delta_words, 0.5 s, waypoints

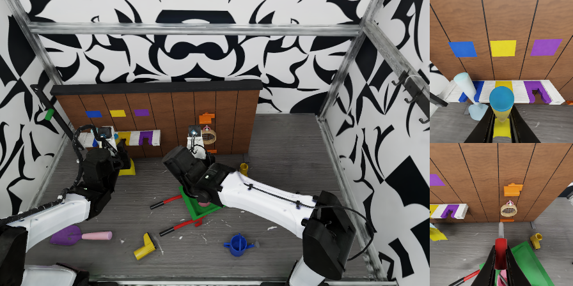R -43 632 465, -4 51 86, 100 0 4, 16. L -307 672 533, -9 24 97, 100 2 9, 23. Camera 870, 1 78 63, 100 -2 0

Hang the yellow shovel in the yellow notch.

R close 14 L right 2 up 14 away 25 tipaway 2 cw 1 tipright 1 close 11
